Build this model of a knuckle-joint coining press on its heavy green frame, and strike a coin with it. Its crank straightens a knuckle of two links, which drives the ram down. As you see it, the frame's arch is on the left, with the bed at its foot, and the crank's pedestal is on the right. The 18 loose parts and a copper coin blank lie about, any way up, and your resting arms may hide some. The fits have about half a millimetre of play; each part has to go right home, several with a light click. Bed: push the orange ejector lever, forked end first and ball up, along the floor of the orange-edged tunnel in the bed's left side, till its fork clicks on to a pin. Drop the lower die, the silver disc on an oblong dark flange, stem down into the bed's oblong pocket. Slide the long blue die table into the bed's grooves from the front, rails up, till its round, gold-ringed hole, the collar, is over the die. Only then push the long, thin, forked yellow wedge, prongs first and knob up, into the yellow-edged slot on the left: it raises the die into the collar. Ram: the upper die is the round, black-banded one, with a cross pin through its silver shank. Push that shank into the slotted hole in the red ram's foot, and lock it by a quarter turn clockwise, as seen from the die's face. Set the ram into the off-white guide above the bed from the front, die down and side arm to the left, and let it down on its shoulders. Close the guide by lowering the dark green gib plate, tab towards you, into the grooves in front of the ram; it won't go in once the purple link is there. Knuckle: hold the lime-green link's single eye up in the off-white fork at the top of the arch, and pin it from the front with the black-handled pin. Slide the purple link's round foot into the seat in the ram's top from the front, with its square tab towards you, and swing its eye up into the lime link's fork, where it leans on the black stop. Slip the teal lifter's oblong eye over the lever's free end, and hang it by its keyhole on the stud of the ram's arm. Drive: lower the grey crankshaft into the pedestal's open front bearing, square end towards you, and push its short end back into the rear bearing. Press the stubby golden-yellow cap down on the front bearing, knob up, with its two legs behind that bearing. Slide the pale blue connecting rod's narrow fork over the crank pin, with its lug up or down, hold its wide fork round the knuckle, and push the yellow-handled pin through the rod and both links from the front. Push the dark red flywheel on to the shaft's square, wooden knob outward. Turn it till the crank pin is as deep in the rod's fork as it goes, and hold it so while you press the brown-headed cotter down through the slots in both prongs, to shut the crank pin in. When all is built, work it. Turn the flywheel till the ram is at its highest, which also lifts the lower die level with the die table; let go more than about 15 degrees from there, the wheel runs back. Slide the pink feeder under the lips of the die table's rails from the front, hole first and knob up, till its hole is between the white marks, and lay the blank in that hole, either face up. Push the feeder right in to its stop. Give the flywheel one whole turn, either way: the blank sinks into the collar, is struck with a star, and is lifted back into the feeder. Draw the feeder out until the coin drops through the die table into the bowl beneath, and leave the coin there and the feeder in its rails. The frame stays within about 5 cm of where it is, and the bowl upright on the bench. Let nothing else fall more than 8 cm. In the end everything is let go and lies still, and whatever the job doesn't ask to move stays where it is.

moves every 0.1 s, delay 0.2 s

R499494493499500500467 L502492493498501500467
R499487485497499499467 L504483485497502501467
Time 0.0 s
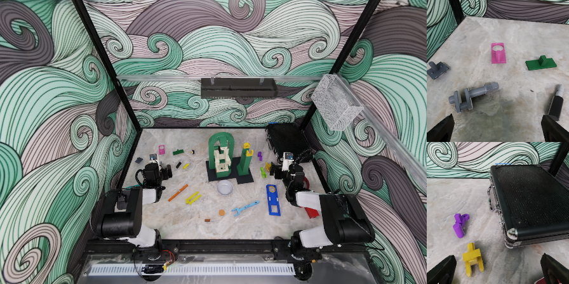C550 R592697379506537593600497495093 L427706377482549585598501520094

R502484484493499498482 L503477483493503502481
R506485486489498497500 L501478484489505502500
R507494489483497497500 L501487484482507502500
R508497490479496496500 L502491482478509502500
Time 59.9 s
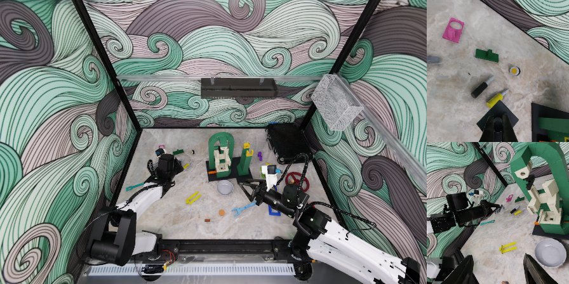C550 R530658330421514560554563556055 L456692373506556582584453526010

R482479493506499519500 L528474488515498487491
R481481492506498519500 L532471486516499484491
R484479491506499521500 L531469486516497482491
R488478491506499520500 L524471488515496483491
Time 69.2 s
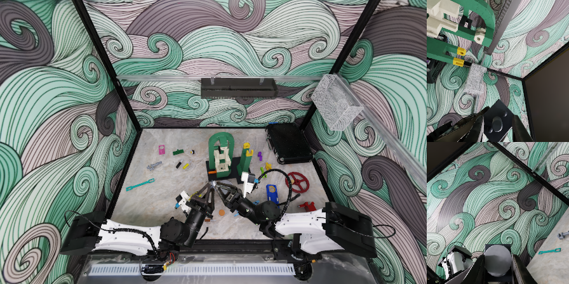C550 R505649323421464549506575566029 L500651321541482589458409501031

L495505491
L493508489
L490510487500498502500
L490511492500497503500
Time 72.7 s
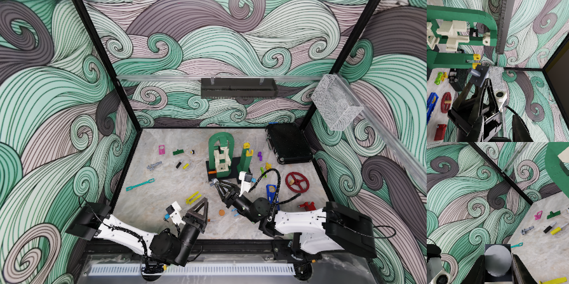C550 R506663333426487566540572557029 L495657308544492590496400494031

R509533528501518473490 L490518510510492530500
R511530529502518473490 L493515517511493529500
R513527529503518473490 L495511523511494527500
R514526528503519473490 L498512526510495527500
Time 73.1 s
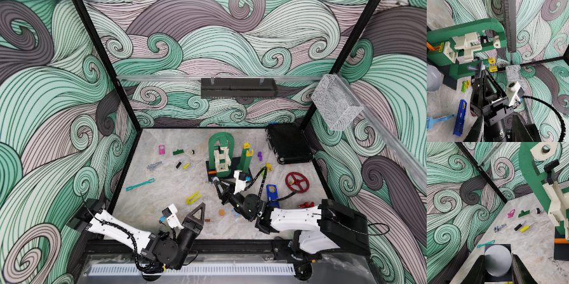C550 R507671340435503576563560550029 L491663309540498592524404487031

R515525526504518473490 L500515528508498528500
R516523524504518475490 L501515529506499528500
R516521522504516477490 L499519530504500529500
R515519520504515479490 L498521530501502529500
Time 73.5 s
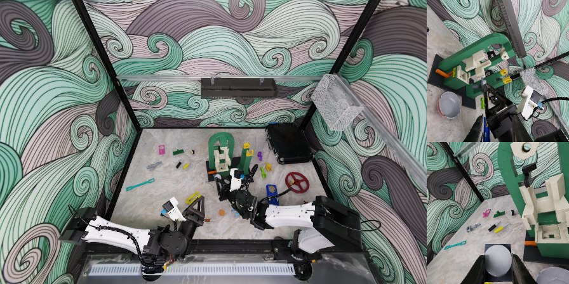C550 R509678347449513585581542542029 L489666319532500595549415483031

R514516517504514482490 L494524531498502529500
R514515515504513483490 L491525532495503528500
R513514514503513485490 L488525530492503527500
R513513514503512486490 L486523529489504524500
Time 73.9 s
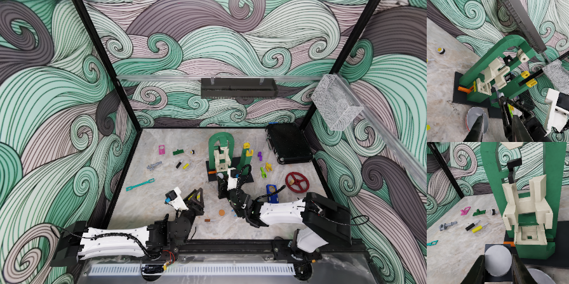C550 R511683351460518590590527534029 L484674330527510596572432487031

R511509512503510489490 L493513518492505516500
R511509511503510489490 L491508517491505514500
R510509512503510489490 L487508518489505515500
R509506511503509491490 L486502518491503511500
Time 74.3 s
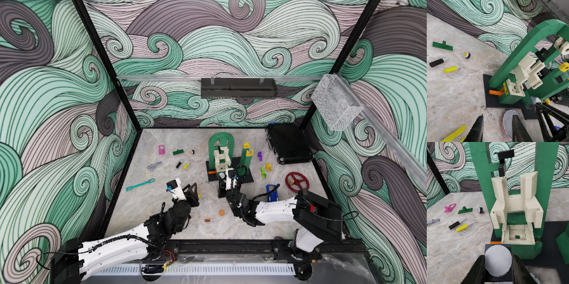C550 R513687354468520593594517529029 L478683338523526594586450493031

R509506512503508492490 L482501518490503512500
R509505513503509492490 L480503517488505514500
R507503512503508494490 L483499515490504511500
R506503514503507494490 L480495514490505512500
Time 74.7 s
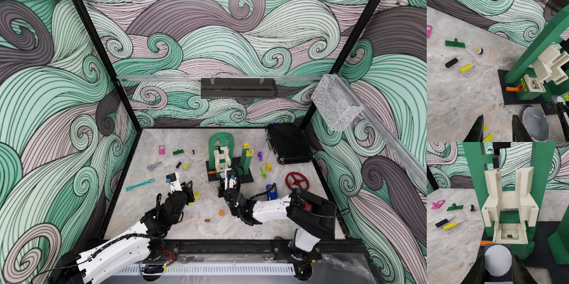C550 R514690356474521594597509524029 L469686344516541590593463500031

R507503516503507494490 L478493513488507514500
R507502515503507495490 L481490512491505511500
R505501516503506496490 L478487511490507513500
R504499516503505497490 L477487508488510515500
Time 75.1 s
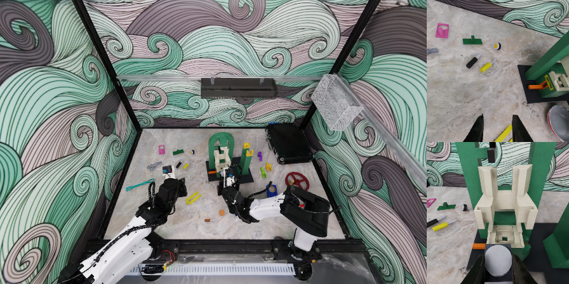C550 R514692360479521595598504521029 L459686349508554584597476506031

R503498514502504498490 L466482508486509517500
R503498509502503498490 L464480505485510517500
R502498504501502498490 L466483495482513516500
R501499502 L468486488481514514500
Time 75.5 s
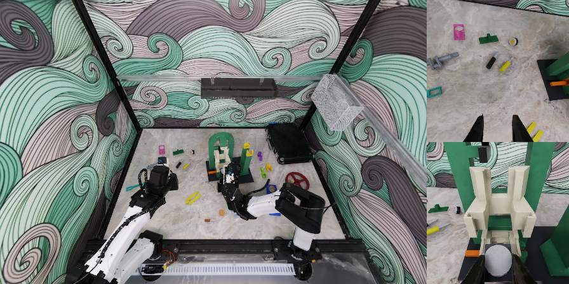C550 R515692364482520596598503518029 L449683351503568573600492503031

R501500502 L478489488486512509500
R501499502 L485493484487511505500
R501500502 L489495483488509503500
R502501501 L488492485490507501500
